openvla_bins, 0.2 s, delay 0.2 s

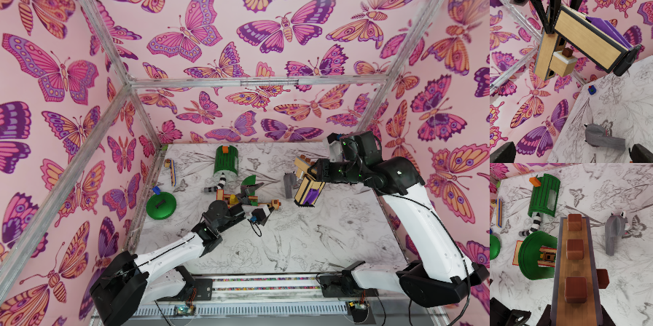R 229 27 665, -39 3 92, 92 12 38, 31. L 73 118 701, 86 -43 28, 40 90 15, 93. Camera 888, -1 -62 -78

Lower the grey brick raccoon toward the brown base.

125 130 137 112 129 150 0 131 129 132 121 132 125 251
